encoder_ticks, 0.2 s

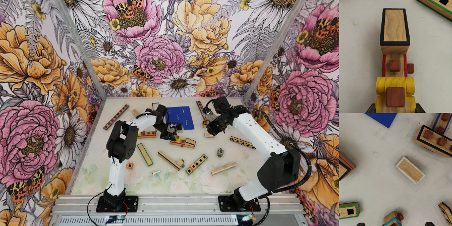R joints 18 91 83 -64 1 -19, 338 -200 174, 32 7 -94, 57 -81 13, 56. L joints -26 122 91 -48 42 71, 344 11 67, -17 -67 -73, -98 21 3, 31. Camera -124 54 866, 64 -1 -77, -1 -100 1
2253,3078,2996,1325,2064,1833,56,1753,3435,3080,1504,2525,2859,31

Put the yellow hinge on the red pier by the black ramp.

2253,3078,2996,1325,2064,1833,56,1753,3436,3075,1508,2528,2861,0
